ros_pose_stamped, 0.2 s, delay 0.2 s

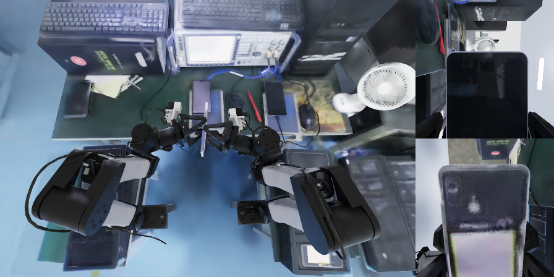R 255 -25 434, 36 93 -1, -2 0 -100, 80. L 279 -8 432, 30 -95 -1, 1 0 100, 91. Camera 58 -6 997, 30 -3 -95, -4 -100 2
right_pose: {position: {x: 0.2547, y: -0.0250, z: 0.4341}, orientation: {x: -0.698, y: 0.136, z: -0.123, w: 0.692}}
right_gripper: {position: 0.0801}
left_pose: {position: {x: 0.2785, y: -0.0084, z: 0.4323}, orientation: {x: 0.701, y: 0.113, z: 0.105, w: 0.697}}
left_gripper: {position: 0.0914}

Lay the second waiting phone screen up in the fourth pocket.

right_pose: {position: {x: 0.2547, y: -0.0250, z: 0.4338}, orientation: {x: -0.697, y: 0.136, z: -0.123, w: 0.693}}
right_gripper: {position: 0.0675}
left_pose: {position: {x: 0.2784, y: -0.0084, z: 0.4327}, orientation: {x: 0.701, y: 0.115, z: 0.103, w: 0.697}}
left_gripper: {position: 0.0677}
